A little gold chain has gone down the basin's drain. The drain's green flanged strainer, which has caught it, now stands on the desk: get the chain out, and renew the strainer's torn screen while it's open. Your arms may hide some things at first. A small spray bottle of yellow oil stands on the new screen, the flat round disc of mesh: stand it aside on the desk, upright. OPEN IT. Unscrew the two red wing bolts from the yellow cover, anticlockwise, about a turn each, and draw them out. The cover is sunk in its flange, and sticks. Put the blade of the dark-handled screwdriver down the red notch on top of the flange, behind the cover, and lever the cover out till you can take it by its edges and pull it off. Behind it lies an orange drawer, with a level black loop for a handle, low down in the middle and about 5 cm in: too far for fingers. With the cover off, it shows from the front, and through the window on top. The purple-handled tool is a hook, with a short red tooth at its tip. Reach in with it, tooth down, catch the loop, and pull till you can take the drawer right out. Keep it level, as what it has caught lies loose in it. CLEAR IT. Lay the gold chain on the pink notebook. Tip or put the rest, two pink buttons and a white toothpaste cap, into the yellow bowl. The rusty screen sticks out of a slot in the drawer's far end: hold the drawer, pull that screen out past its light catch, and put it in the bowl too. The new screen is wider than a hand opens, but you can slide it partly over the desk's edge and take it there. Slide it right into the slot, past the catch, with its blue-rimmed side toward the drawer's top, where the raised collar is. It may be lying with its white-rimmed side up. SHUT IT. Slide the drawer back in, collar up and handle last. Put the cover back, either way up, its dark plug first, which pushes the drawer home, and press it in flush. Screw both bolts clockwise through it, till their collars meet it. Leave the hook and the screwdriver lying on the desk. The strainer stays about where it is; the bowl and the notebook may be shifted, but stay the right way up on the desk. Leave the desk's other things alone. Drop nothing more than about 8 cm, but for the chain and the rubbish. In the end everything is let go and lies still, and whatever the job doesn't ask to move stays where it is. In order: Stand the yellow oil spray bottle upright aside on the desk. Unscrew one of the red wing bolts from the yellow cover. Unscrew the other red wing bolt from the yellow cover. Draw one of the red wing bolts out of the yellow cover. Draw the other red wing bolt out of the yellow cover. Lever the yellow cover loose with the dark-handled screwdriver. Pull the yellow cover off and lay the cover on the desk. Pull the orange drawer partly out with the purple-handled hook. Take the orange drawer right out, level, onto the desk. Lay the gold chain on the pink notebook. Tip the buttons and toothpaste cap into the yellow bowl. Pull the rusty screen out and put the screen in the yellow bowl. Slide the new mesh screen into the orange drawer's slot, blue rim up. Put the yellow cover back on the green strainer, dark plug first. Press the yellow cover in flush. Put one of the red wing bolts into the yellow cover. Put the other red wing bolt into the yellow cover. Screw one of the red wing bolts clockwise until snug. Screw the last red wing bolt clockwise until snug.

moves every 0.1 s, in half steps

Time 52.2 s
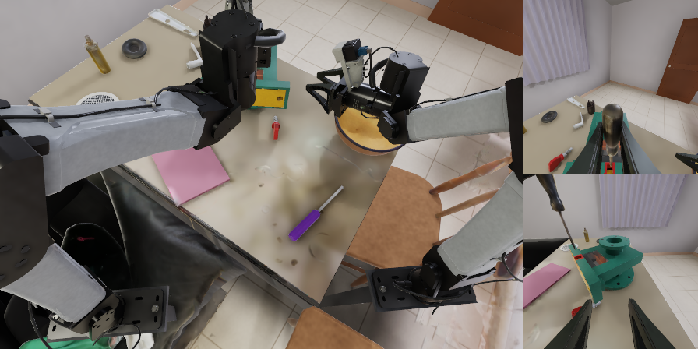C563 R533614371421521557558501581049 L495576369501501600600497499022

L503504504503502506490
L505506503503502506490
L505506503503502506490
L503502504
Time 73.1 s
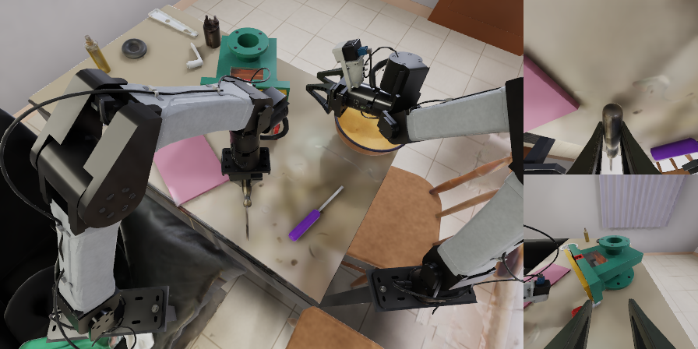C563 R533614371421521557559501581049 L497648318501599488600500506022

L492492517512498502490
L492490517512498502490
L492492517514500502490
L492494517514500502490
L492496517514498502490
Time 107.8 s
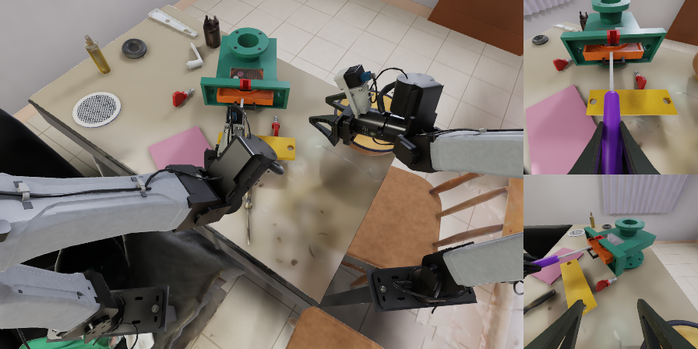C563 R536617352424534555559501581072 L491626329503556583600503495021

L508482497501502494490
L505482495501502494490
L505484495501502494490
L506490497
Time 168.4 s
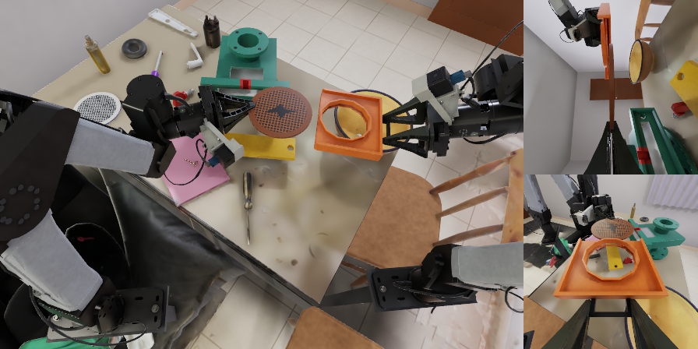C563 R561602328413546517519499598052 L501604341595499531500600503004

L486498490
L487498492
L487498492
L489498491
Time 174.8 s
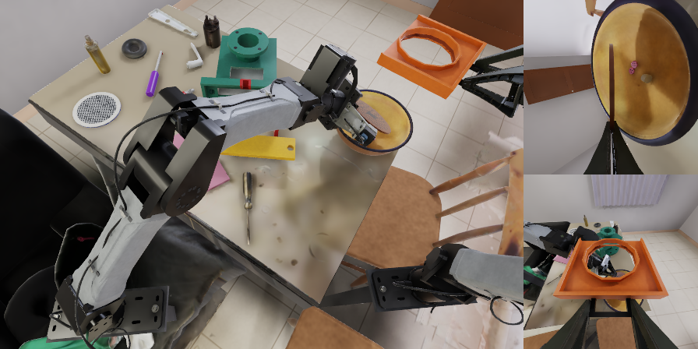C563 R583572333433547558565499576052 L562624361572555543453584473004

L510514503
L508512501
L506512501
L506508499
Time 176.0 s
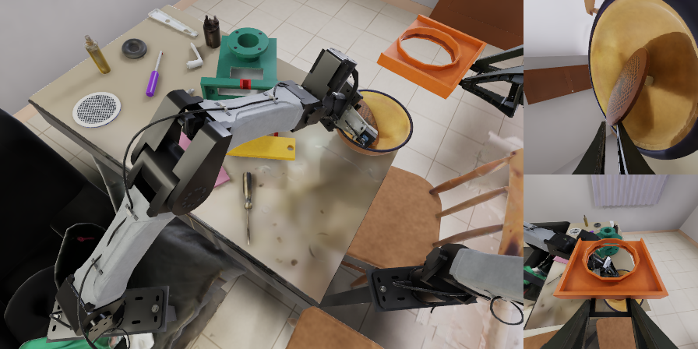C563 R583572333433547558565499576052 L563626361572554543453584473016

hold
hold
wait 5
L477472491496500503500
L453444484
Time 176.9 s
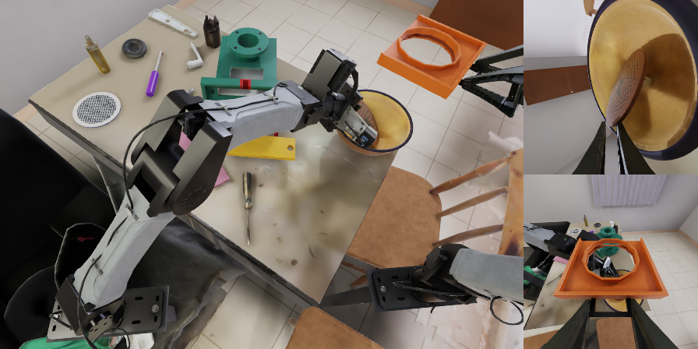C563 R583572333433547558565499576052 L562628360572556542452583472016

L442416478496500501500
L442380476
L426374490502488488500
L406398503500476486500
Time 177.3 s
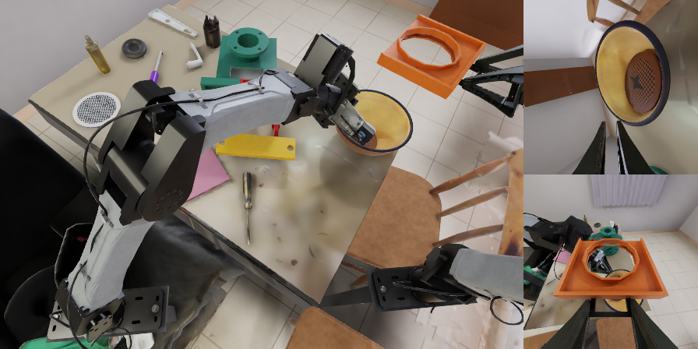C563 R583572333433547558565499576052 L556616356572556541453583470016

L414442508496474488500
L410478507486470490500
L401496502480464489500
L413492500482468490500
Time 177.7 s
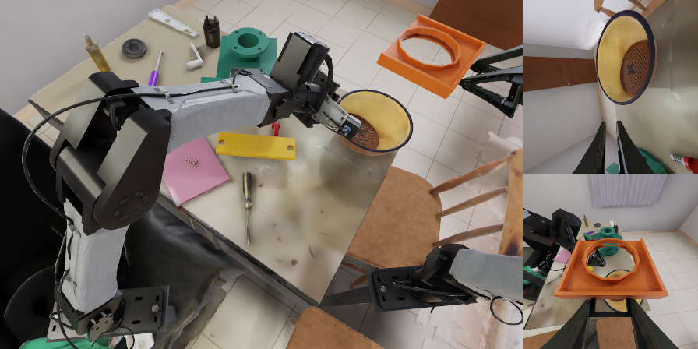C563 R583572333433547558565499576052 L545616356570555545460583460016

L408478505484466488500
L400470504484462484500
L408472503486466486500
L402476506484464486500
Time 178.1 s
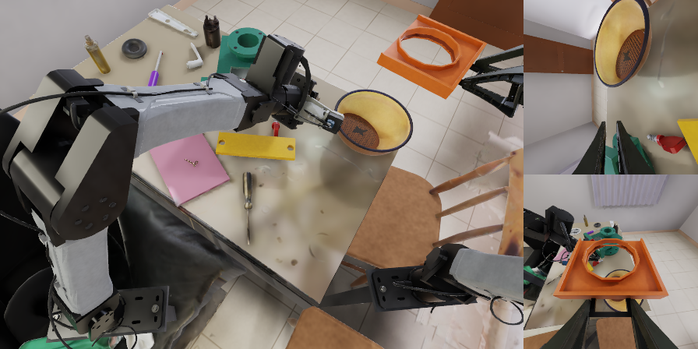C563 R583572333433547558565499576052 L534615356566556550471581449016

L398480504482462484500
L408484503484466488500
L404482505484462486540
L399482502482460484540
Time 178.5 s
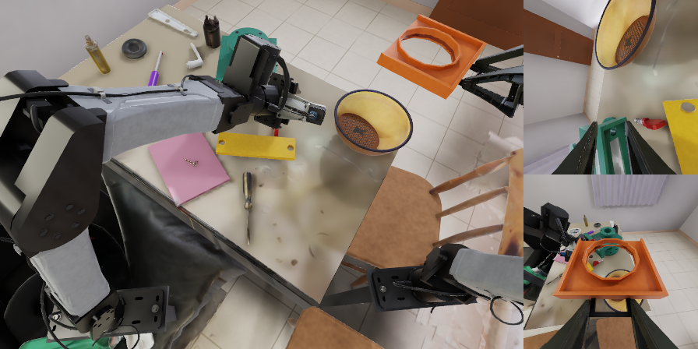C563 R583572333433547558565499576052 L522616356562557554484577438046

L411484500484464486522
L408482503484462486500
L401486502482458484500
L415488500486466488500
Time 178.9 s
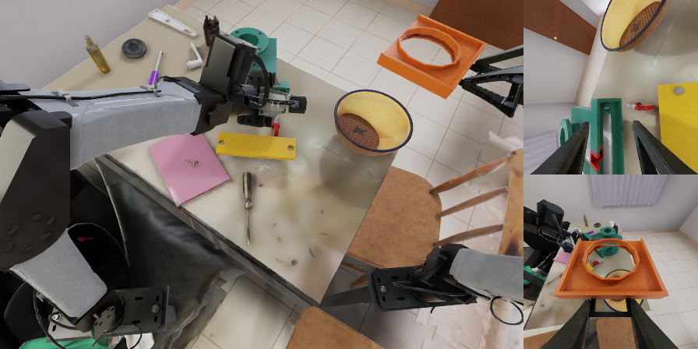C563 R583572333433547558565499576052 L511615357557558558499571430059

L409490501484462486500
L403494497480460487500
L417494495482466488500
L411492496484464488500
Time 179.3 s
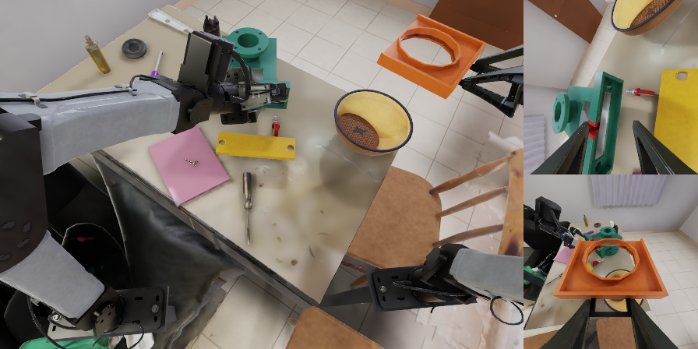C563 R583572333433547558565499576052 L501615358551560561514564425059

L404496493482460486500
L416498492484466490500
L410496494482464488500
L404498491480462487500
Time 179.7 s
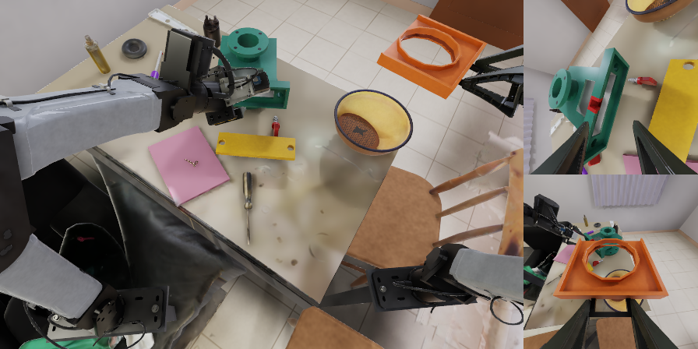C563 R583572333433547558565499576052 L491616358545563563529556423059

L418496489484468488500
L416494490484466486500
L411498486480464485500
L425498484484468488500
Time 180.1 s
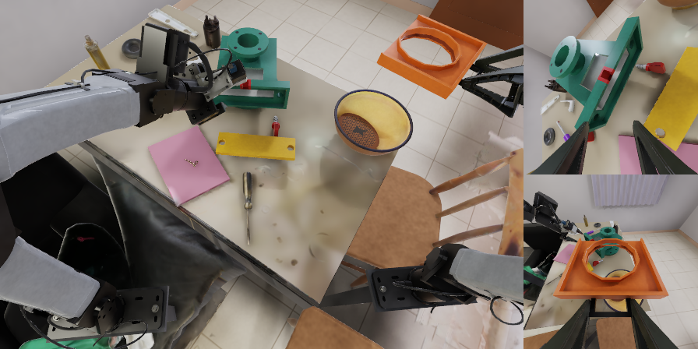C563 R583572333433547558565499576052 L479617359538567564545547424059

L422498489486468486500
L416502490482468486500
L420502491484470488500
L419500501486472490500
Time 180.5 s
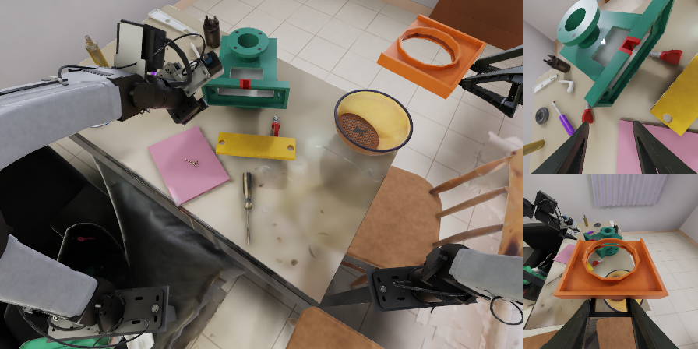C563 R583572333433547558565499576052 L468619360533571563558538428059

L422498509488476488500
L419498515490476489500
L419498529492476489500
L420508531488480489500
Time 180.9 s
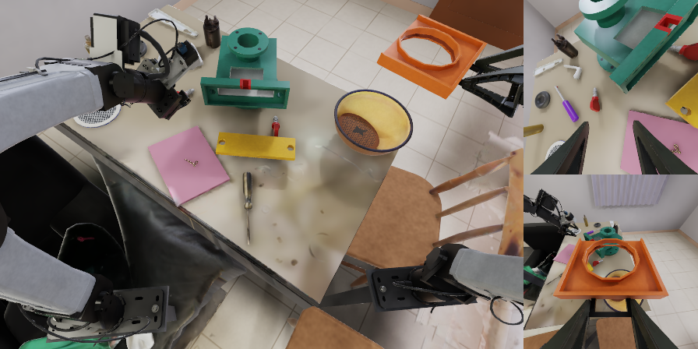C563 R583572333433547558565499576052 L456619363529572563568531433059

L416514534486480490500
L439508523493484493500
L441504522493486493500
L435506527493484493500
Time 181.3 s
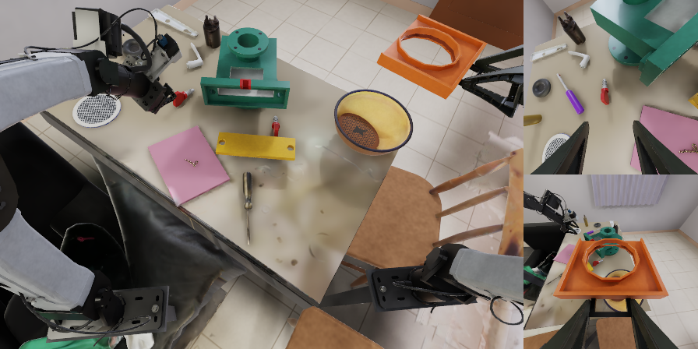C563 R583572333433547558565499576052 L446622368527575561574525437059

L418508536491480491500
L434508521491484493500
L436508521491484493500
L433506526491484493500
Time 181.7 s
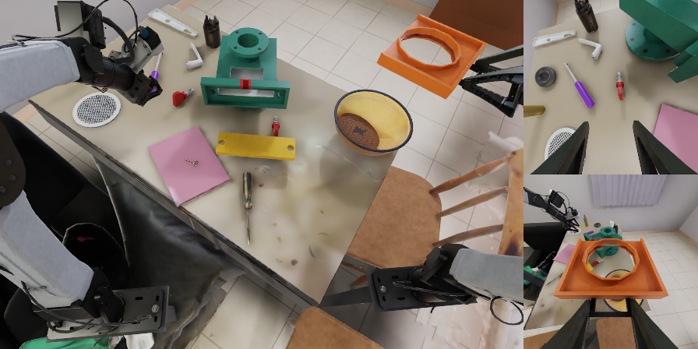C563 R583572333433547558565499576052 L436624374524577559579520442059

L418510534491482491500
L434510521493484493500
L436510519493484493500
L435508523491484491500
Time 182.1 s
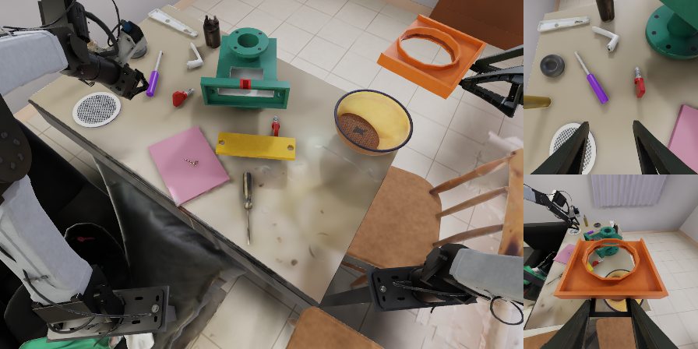C563 R583572333433547558565499576052 L426627379522579557584515447059

L420508531489480491500
L434508519491484493500
L434510519493484493500
L433508524491484493500
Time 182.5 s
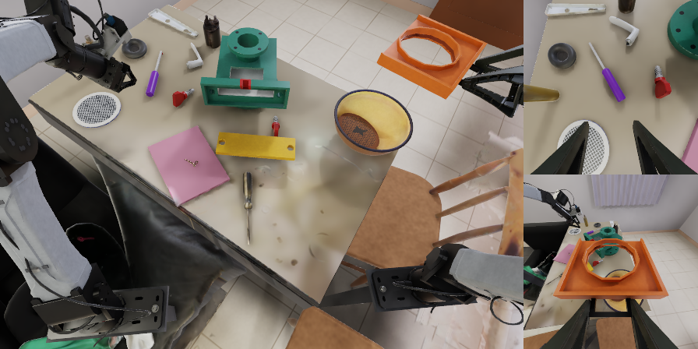C563 R583572333433547558565499576052 L416629384521581555588509453059

L418512532491480491500
L432510520491482493500
L434512517493482493500
L438510519493484493500
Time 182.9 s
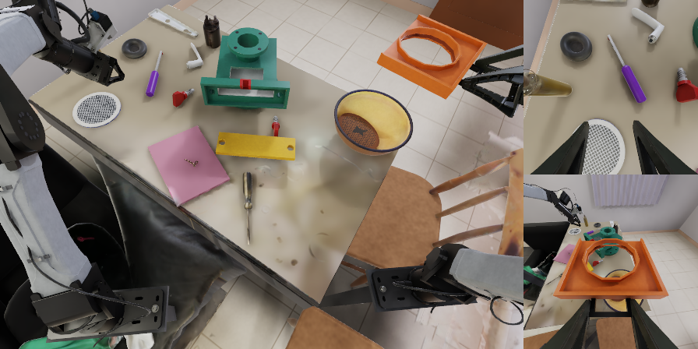C563 R583572333433547558565499576052 L406631390519583553591504460059

L436510521493484495500
L439514515491484495500
L456510506494488497500
L472514500498492498500
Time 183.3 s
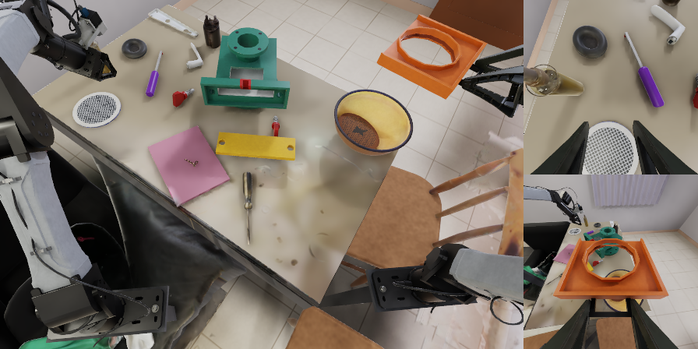C563 R583572333433547558565499576052 L400633393518584551593501464059

L479520495498494498500
L481526495498494498500
L482534490495494497500
L484538486494494497500
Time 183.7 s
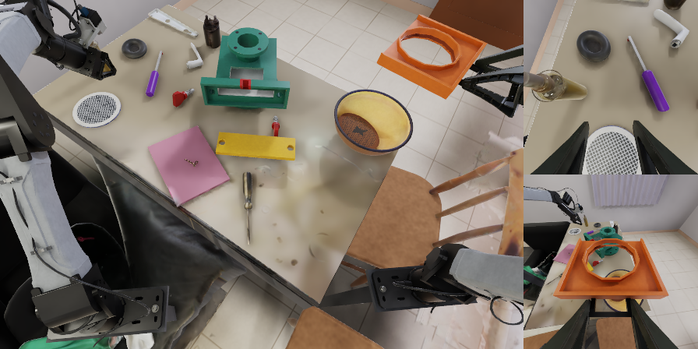C563 R583572333433547558565499576052 L399634396517583554594503465059

L485542482492494497500
L485546480491494495500
L485546480491494495500
L485542478489494495500
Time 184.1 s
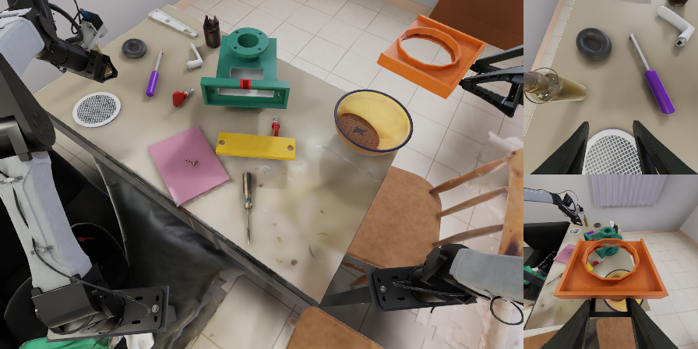C563 R583572333433547558565499576052 L399636396517582554594503465059

L487534478489494495500
L487528480492494497500
L487524480492494497500
L487524480492496497500
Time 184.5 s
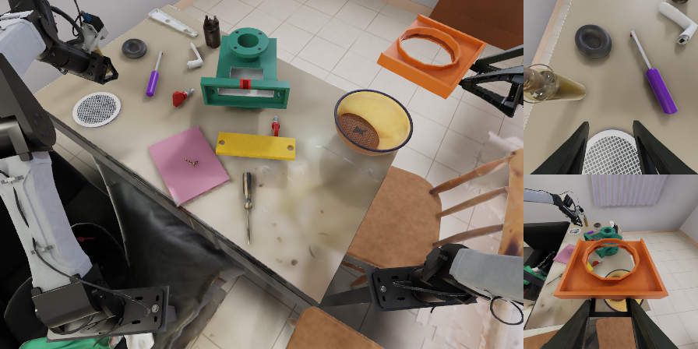C563 R583572333433547558565499576052 L399637396517583554594503465059

L487524480492496497500
L489520481494496497500
L494514485494496499500
L499504492
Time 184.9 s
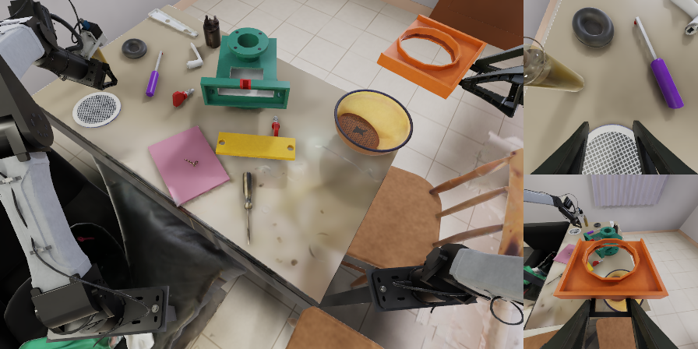C563 R583572333433547558565499576052 L397641393518584551594500467059

L500494500
L500494500
L500494500
L500494500
L500494502
L500494502
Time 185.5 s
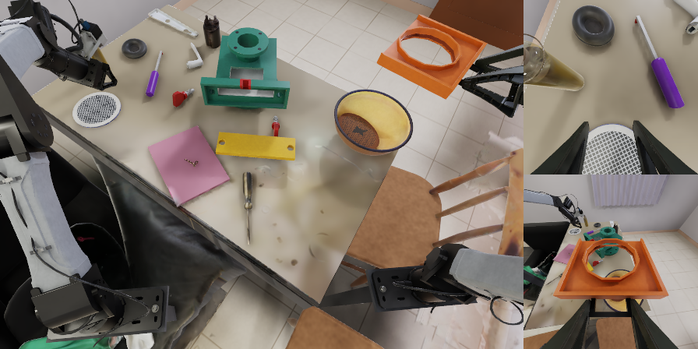C563 R583572333433547558565499576052 L397641393517585551595500468059

L500492502
L501492504
L500492502
L503522504
L503550504
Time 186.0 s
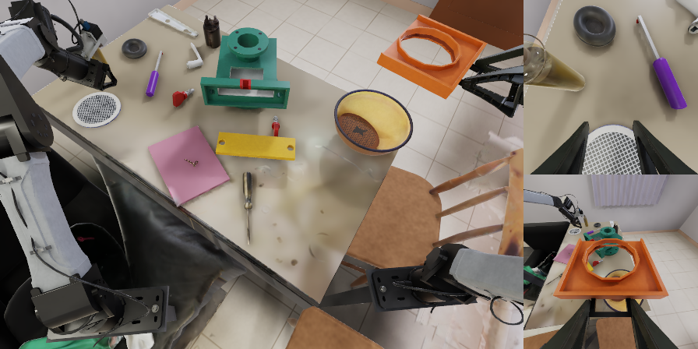C563 R583572333433547558565499576052 L396642393516584552595501468059

L504556499
L503552494
L501542496
L501544494
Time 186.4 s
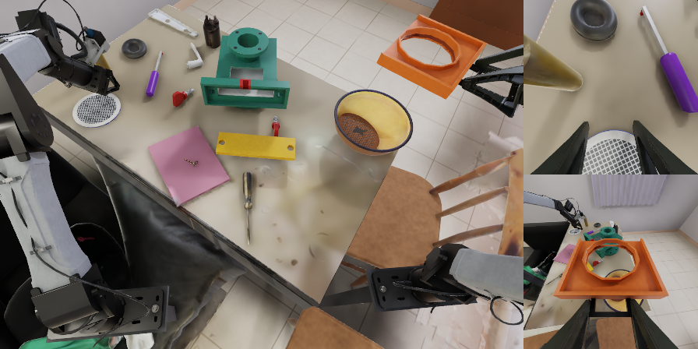C563 R583572333433547558565499576052 L396646393516583553595502468059

L496526482500500498500
L490508469502502500500
L487498453
L478482444
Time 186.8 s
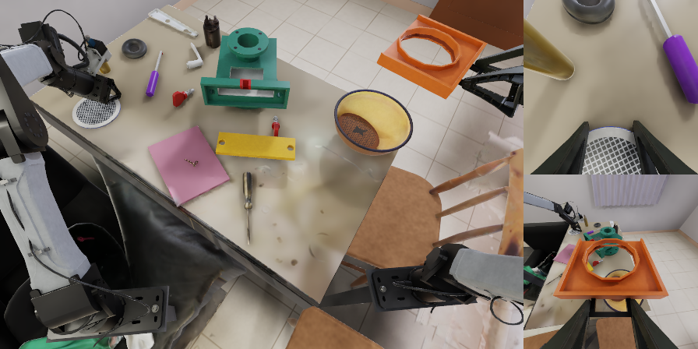C563 R583572333433547558565499576052 L396650389516584552595501468059

L473484439
L471486437
L479486452
L488486469
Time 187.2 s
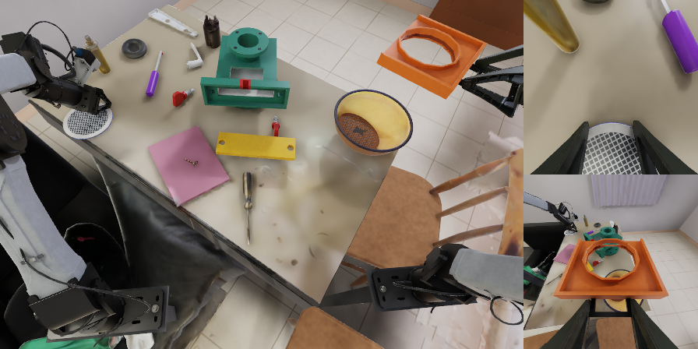C563 R583572333433547558565499576052 L392649380516584552595501469059

L504456497505506503500
L514424516503506506500
L507426505505498491476
L490434497511490478476
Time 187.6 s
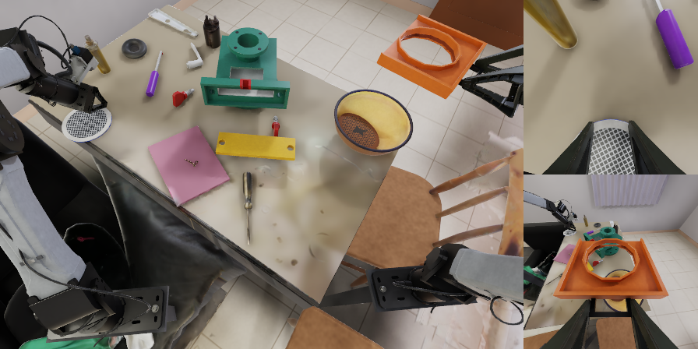C563 R583572333433547558565499576052 L393646378518585549595497469041

L489446481511484464488
L490452471508480454500
L491454463507480449500
L499452464507480449500
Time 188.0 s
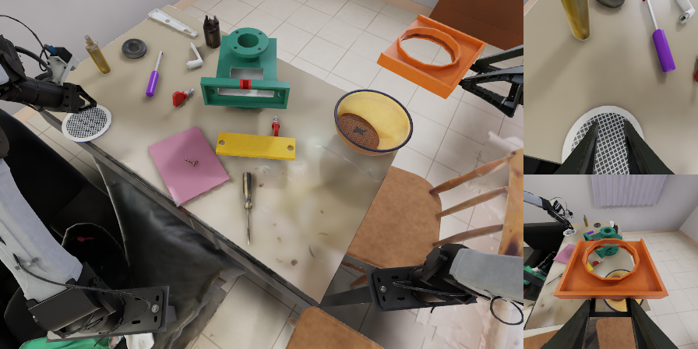C563 R583572333433547558565499576052 L390644372529581552596478481035

L505452465509482448500
L505452465511482448500
L505456461511482448500
L500460460511480448500
